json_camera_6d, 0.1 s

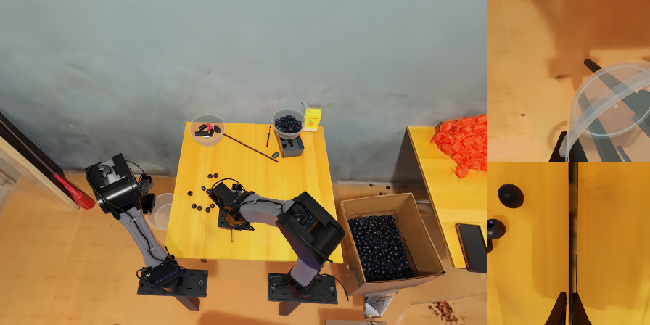R -40 205 1034, -15 34 93, 99 10 12, 7. L -359 190 1147, 16 55 82, 99 -7 -14, 3. Camera 1000, 0 -54 -84
{"right": {"position": [-0.040, 0.205, 1.034], "rotation": [0.050, -0.937, 0.346, 0.988, 0.097, 0.120], "gripper": 0.007}, "left": {"position": [-0.359, 0.190, 1.147], "rotation": [0.017, -0.833, 0.553, 0.987, -0.075, -0.142], "gripper": 0.003}}

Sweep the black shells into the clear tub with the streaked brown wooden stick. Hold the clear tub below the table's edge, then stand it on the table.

{"right": {"position": [-0.043, 0.201, 1.036], "rotation": [0.068, -0.945, 0.319, 0.986, 0.112, 0.122], "gripper": 0.000}, "left": {"position": [-0.359, 0.190, 1.147], "rotation": [0.018, -0.833, 0.553, 0.987, -0.074, -0.144], "gripper": 0.000}}
